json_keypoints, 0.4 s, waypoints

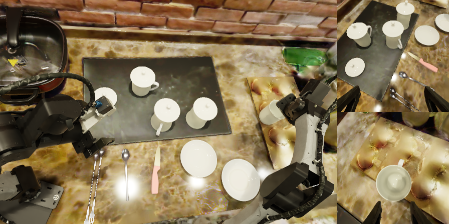R 520 -472 174, 54 -30 -79, -60 -79 -11, 43. L 198 130 259, 55 -50 -67, -67 -74 0, 92. Camera 1 14 862, 45 -7 -89, 25 -95 20
{"right": {"points": [456.0, -436.6, 269.4, 539.3, -447.4, 178.0, 501.2, -497.2, 170.9]}, "left": {"points": [132.6, 190.1, 339.5, 160.9, 88.9, 258.9, 235.9, 171.9, 258.6]}}

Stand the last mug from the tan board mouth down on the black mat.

{"right": {"points": [466.6, -470.6, 259.6, 545.7, -486.4, 165.5, 505.0, -532.8, 159.5]}, "left": {"points": [132.7, 190.1, 339.5, 160.6, 88.3, 259.1, 236.4, 172.4, 258.6]}}
